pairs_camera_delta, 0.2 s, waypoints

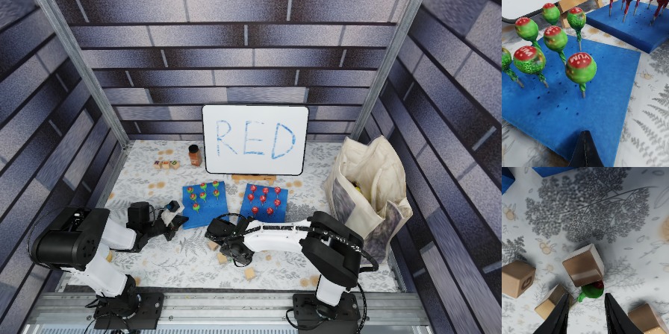R -49 297 831, -10 45 89, 91 40 -10, 36. L -253 203 927, 68 -10 72, 60 64 -48, 0. Camera 873, 0 -64 -77

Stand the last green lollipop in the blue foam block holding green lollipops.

R: position x=+2 y=+10 z=+12 rotation rx=+0.0 ry=+0.1 rz=-0.6 grip=-1 | L: position x=-1 y=+14 z=+3 rotation rx=-3.6 ry=-0.8 rz=-0.1
